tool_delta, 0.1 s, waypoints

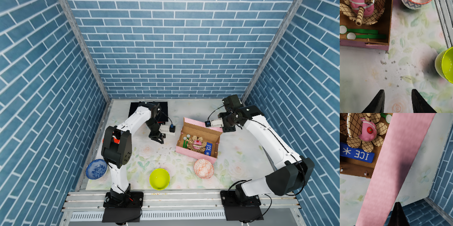R 291 654 462, -6 91 41, -12 -42 90, 0. L -33 745 419, 42 87 -24, -23 -15 -96, 39. Camera 889, 1 77 64, 100 -1 0

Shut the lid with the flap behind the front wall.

R501499501502501500500 L517482491512508517500
